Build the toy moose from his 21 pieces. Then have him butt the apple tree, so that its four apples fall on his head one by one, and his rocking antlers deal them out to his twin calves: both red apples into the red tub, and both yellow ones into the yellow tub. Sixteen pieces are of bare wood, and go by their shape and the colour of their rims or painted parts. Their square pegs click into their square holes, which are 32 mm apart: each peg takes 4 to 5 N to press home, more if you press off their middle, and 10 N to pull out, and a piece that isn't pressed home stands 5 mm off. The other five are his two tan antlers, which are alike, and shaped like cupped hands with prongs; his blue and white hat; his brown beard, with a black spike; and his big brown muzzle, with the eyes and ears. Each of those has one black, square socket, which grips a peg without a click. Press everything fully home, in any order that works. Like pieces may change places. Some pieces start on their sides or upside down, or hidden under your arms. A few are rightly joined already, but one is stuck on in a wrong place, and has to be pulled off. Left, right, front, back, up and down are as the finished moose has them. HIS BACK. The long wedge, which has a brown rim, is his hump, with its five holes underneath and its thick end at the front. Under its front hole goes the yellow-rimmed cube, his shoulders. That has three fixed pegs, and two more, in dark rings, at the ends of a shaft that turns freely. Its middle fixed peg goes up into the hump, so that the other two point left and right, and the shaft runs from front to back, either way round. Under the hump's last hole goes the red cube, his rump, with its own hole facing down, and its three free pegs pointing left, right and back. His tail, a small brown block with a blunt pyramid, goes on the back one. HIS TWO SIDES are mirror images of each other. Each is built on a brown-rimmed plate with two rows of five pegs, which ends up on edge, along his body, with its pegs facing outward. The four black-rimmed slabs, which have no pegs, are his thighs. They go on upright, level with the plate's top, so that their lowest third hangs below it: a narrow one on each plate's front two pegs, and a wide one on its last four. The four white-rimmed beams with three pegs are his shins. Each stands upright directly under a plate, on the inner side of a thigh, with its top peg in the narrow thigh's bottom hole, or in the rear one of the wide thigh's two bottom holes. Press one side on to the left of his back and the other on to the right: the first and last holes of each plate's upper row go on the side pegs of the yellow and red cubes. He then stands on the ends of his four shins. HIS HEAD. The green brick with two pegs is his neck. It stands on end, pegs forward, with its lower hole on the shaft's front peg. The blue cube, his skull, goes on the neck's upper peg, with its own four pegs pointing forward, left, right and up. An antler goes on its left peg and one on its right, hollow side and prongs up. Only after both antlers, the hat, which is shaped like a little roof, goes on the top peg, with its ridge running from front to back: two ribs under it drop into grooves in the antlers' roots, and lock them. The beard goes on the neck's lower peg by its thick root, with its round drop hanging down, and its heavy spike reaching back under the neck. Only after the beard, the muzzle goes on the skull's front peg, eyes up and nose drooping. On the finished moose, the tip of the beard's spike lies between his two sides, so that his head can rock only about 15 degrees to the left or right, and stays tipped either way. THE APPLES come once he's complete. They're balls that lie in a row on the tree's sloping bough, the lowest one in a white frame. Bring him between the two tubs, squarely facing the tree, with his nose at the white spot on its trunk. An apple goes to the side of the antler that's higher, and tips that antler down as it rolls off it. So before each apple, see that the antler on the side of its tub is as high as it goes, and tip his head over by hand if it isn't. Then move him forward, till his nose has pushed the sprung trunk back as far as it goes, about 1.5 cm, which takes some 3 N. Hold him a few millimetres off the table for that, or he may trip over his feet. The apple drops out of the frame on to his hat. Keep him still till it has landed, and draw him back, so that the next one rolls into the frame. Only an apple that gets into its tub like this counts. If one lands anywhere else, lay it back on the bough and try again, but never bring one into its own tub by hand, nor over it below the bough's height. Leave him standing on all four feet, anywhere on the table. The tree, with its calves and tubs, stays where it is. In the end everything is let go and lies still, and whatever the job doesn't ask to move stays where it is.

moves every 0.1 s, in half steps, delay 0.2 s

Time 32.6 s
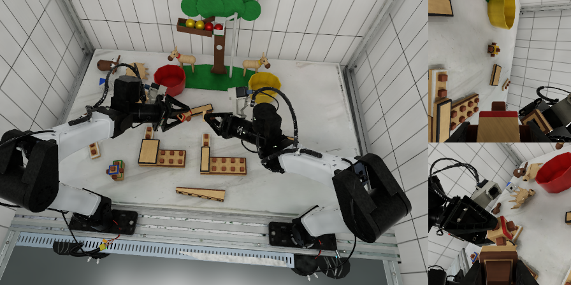C561 R496663361416518550547571553030 L479671371587542527536410524053

R492492507511504489490 L495504540445460482490
R492492507511504489490 L497500536459466485490
R491498515513508483490 L498494532475476492490
R489506521516510477490 L498494526488482495490
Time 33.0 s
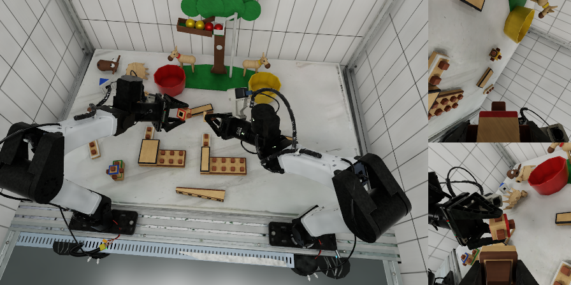C561 R497665362419522554553566553030 L478674374585543530519421559053

R480504526515508481490 L498494524496488498490
R472502526511506485490 L498496522500490500490
R466494525510504493490 L497498520500492502490
R463488521508502497490 L497496520502492502490
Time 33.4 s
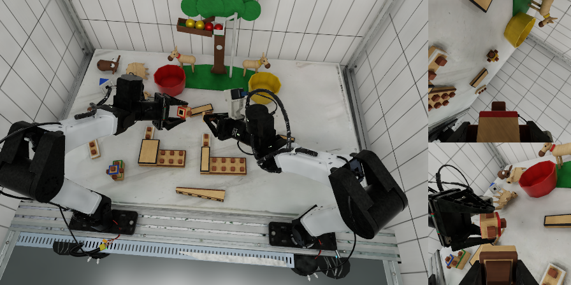C561 R495668365423527558561558554030 L478673375585543531516424563053

R471480514506500500490 L497498520502492502490
R481472511508500503490 L497498520502492502490
R484468507508500505490 L499496520502494502490
R486472505506498504490 L499496520502494502490
